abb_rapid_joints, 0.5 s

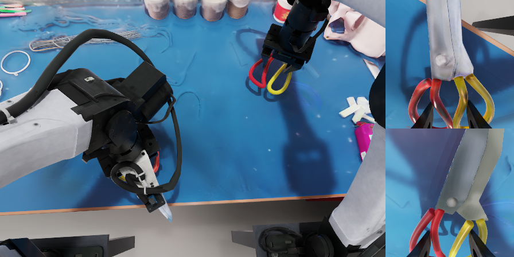R joints 3 123 99 -66 0 29, 411 -238 51, 0 1 -100, -44 -90 0, 45. L joints -41 89 55 -56 0 112, 193 93 53, 1 0 -100, -47 88 0, 39. Camera 58 0 543, 37 -5 -93, -6 -100 3
T_ROB_R: MoveAbsJ [3.1,123.1,99.1,-66.5,0.3,29.4], vmax, fine, tool0;
T_ROB_R: g_MoveTo 45.4;
T_ROB_L: MoveAbsJ [-40.8,89.1,55.3,-56.4,0.5,111.6], vmax, fine, tool0;
T_ROB_L: g_MoveTo 39.3;

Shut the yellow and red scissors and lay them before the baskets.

T_ROB_R: MoveAbsJ [8.6,126.1,104.1,-68.3,0.5,18.1], vmax, fine, tool0;
T_ROB_R: g_MoveTo 3.0;
T_ROB_L: MoveAbsJ [-37.5,95.3,62.7,-58.0,0.4,95.2], vmax, fine, tool0;
T_ROB_L: g_MoveTo 0.0;
